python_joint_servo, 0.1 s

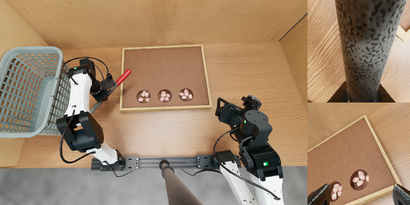R joints 9 34 51 -47 4 35, 228 -230 294, 87 5 -49, -22 -86 -46, 60. L joints 13 107 89 -75 1 64, 330 324 132, -3 -3 -100, -76 -65 4, 22. Camera 33 38 893, 33 3 -94, -2 -100 -4
right.servo_j([0.150, 0.588, 0.889, -0.813, 0.072, 0.606])
right.gripper.move(0.060)
left.servo_j([0.226, 1.860, 1.559, -1.303, 0.018, 1.113])
left.gripper.move(0.022)

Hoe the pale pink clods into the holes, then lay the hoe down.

right.servo_j([0.144, 0.587, 0.890, -0.801, 0.041, 0.596])
left.servo_j([0.353, 2.220, 1.921, -1.493, 0.166, 0.934])
left.gripper.move(0.000)
